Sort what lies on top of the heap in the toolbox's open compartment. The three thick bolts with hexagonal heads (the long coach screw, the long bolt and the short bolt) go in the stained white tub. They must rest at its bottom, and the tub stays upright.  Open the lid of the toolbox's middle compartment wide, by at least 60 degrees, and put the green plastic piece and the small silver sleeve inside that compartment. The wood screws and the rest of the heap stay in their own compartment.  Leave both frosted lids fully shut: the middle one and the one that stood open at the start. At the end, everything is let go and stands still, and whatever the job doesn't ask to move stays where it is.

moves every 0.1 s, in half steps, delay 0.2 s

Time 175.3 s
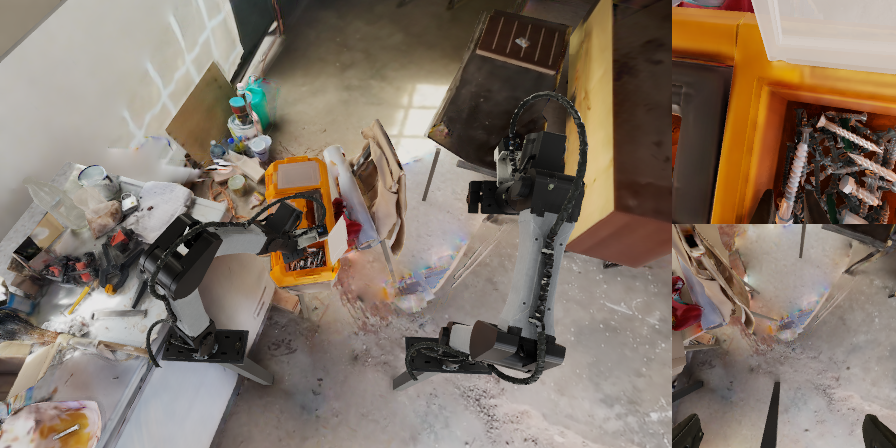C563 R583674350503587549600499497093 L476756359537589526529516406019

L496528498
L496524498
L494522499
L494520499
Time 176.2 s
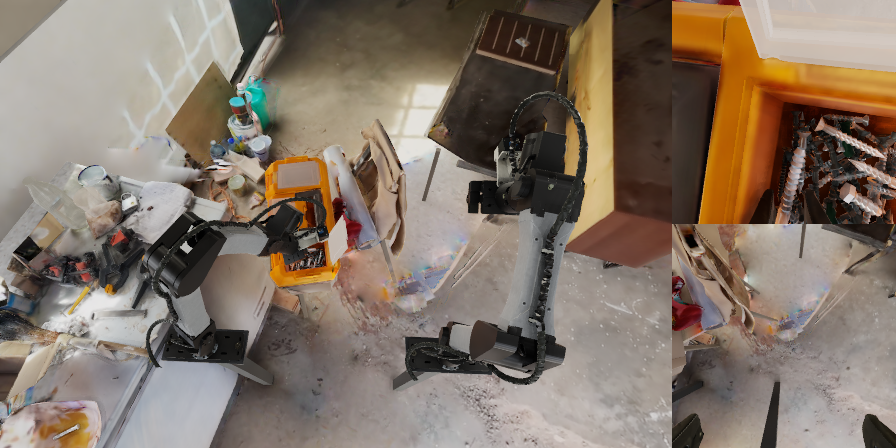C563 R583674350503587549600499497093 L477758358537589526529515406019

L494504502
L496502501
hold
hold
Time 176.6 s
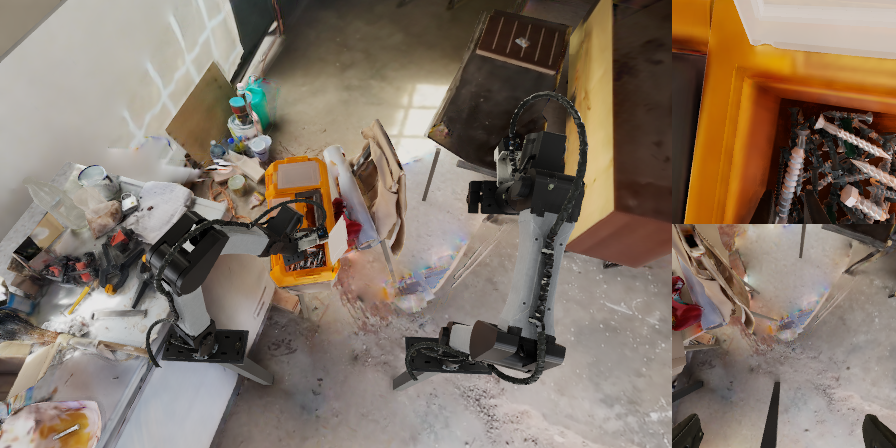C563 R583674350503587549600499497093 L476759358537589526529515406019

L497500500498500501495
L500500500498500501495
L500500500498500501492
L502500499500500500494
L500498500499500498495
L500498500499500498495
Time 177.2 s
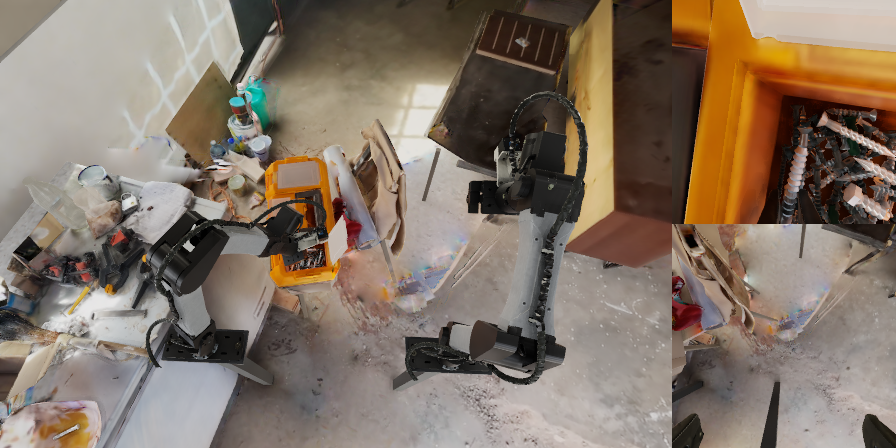C563 R583674350503587549600499497093 L476759358536590526530516406009

L502498499499500498495
L503498498499502498495
L503498498500502500495
L502498499500500500506
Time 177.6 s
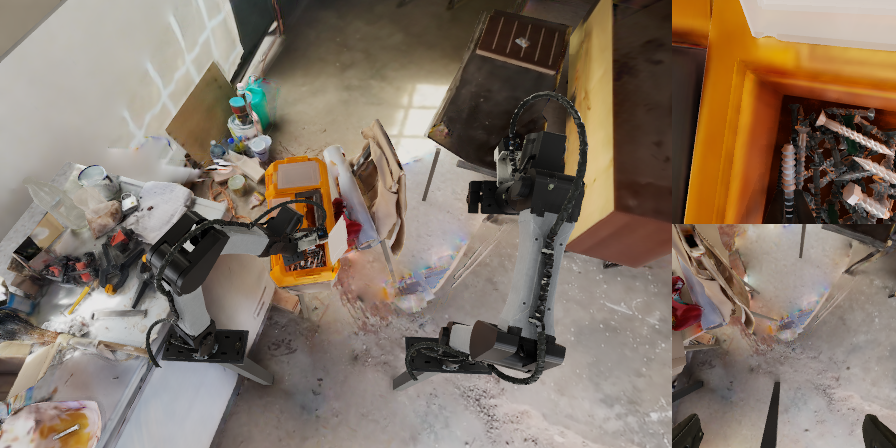C563 R583674350503587549600499497093 L476759358536590526530516406007

L502494499
L500486500503500498500
L496470495
L491452492505500496500
L491424492
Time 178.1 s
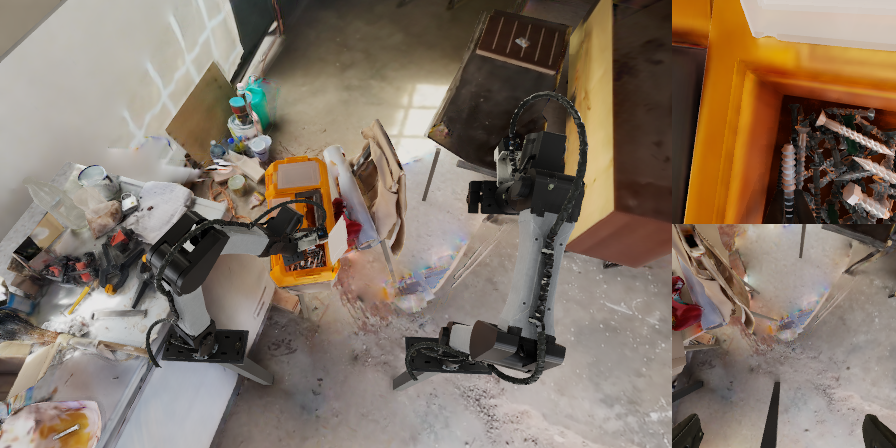C563 R583674350503587549600499497093 L476759358535590526530516406007

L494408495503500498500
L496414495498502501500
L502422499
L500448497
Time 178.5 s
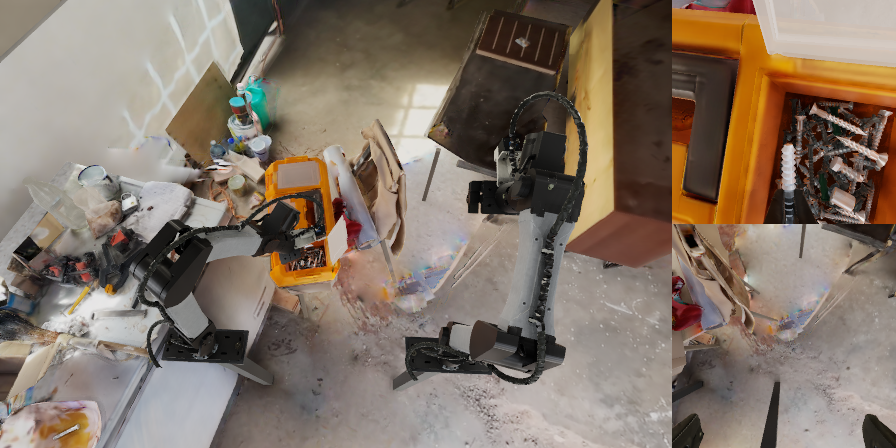C563 R583674350503587549600499497093 L475749357536589527530516406007

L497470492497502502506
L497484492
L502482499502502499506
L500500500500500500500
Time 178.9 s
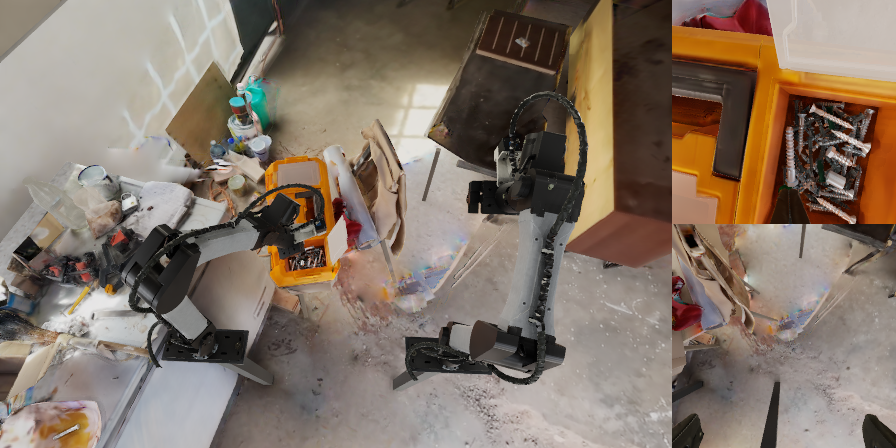C563 R583674350503587549600499497093 L474745356534591524529514405000

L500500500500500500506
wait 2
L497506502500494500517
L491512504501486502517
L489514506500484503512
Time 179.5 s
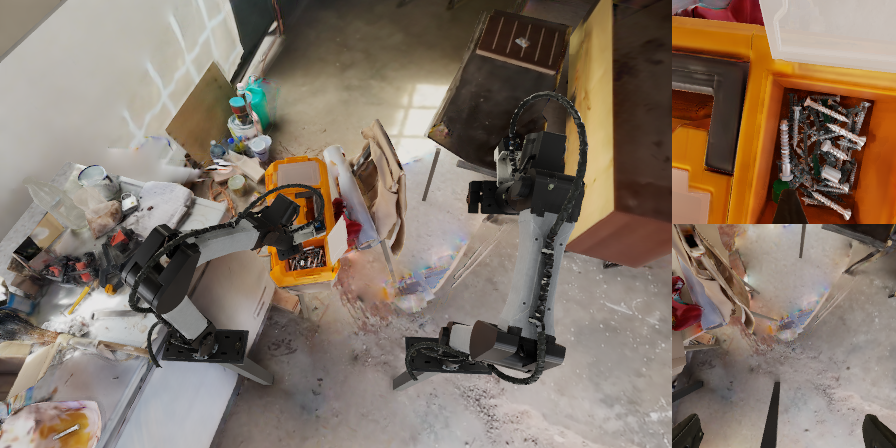C563 R583674350503587549600499497093 L474745356534591523530513405005

L485518506501484504500
L486518505501488504500
L490518503501492504500
L491516502500494503500
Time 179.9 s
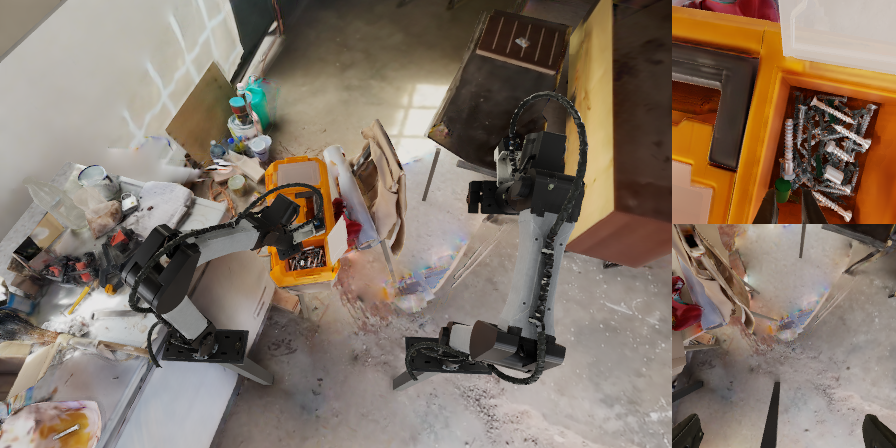C563 R583674350503587549600499497093 L473745356532591525535513407016

L493516500
L492514499
L493514498
L492512499
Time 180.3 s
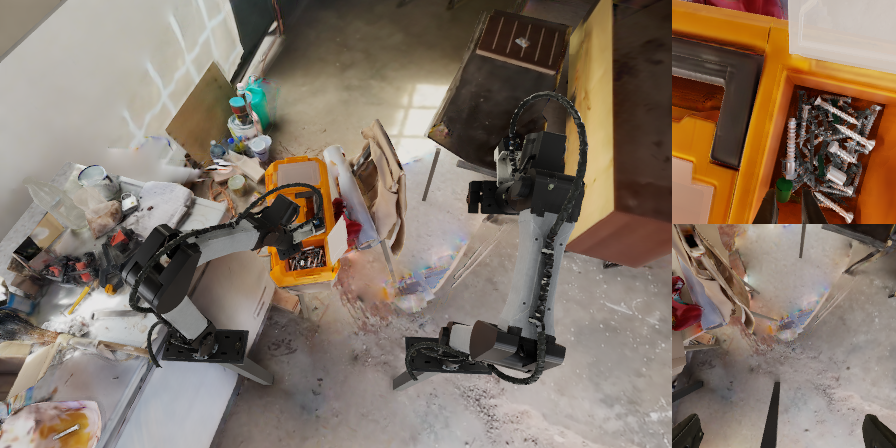C563 R583674350503587549600499497093 L473745357532591526537513408016

L496508501
hold
hold
hold
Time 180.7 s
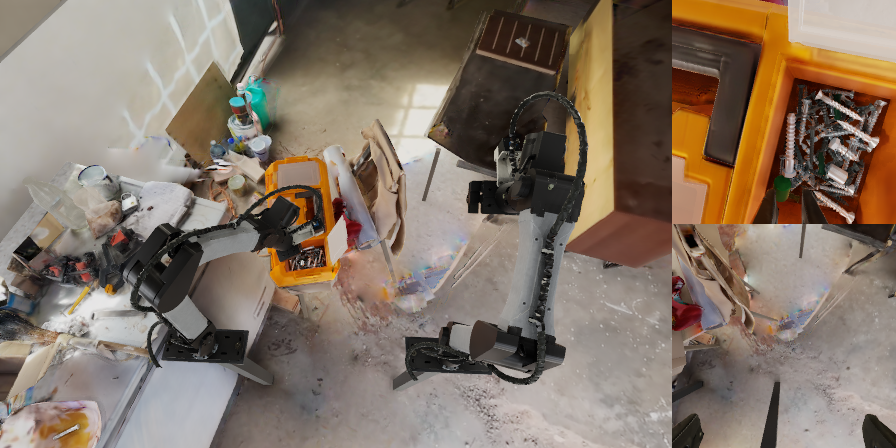C563 R583674350503587549600499497093 L472747356530592526537514408016

hold
hold
L500512500
L501526502
L510538507
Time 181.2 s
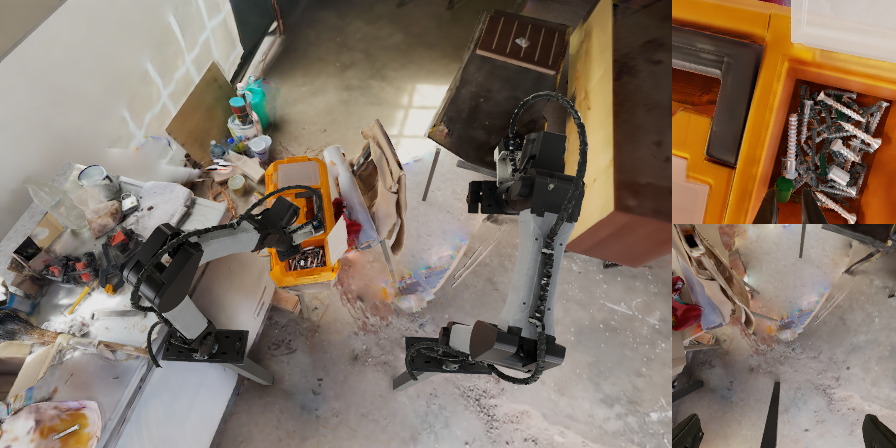C563 R583674350503587549600499497093 L472747357530592526537514408016

L519542516
L520532517
L515522516505500496500
L514510515506500495500
